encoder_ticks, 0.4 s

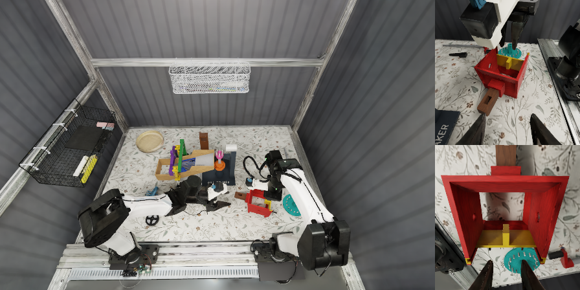R joints 4 73 60 -75 0 -67, 202 -285 132, 1 0 -100, 96 -29 1, 30. L joints -54 94 40 30 29 12, 188 -95 139, 7 -94 -34, -100 -8 -1, 47. Camera -119 -55 894, 63 0 -78, -1 -100 -1
2091,2879,2728,1196,2053,1283,30,1435,3115,2508,2385,2379,2182,47

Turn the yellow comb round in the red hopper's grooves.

2093,2888,2654,1275,2052,1289,30,1435,3115,2508,2385,2379,2182,46
